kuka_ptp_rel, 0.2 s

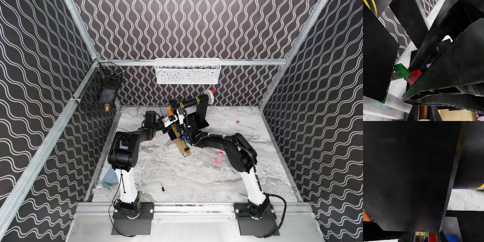R joints 42 128 86 26 13 6, 497 90 150, 85 46 -27, 47 -88 -4, 20. L joints -9 114 65 19 41 46, 487 116 128, 55 -75 -37, -82 -40 -41, 13. Camera -125 62 900, 63 0 -78, 0 -100 0

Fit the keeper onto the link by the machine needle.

R: PTP_REL {A1 0.08, A2 -0.04, A3 0.01, A4 -0.07, A5 0.31, A6 0.21}
R: GRIP(24.0)
L: PTP_REL {A1 0.02, A2 -0.13, A3 -0.23, A4 0.27, A5 -0.52, A6 -0.39}
L: GRIP(25.0)
